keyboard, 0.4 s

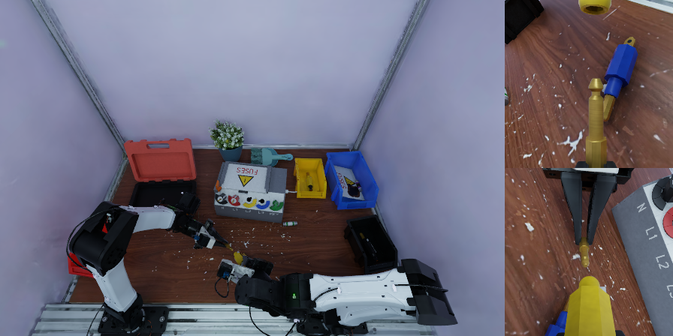R -31 731 241, -45 58 68, 42 -54 73, 26. L -109 811 336, 88 38 -29, -45 45 -77, 10. Camera 877, -1 77 64, 100 1 0

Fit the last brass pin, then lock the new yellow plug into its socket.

R> d1 f1 x11 L> d4 f1 s10 e1 l1 x10
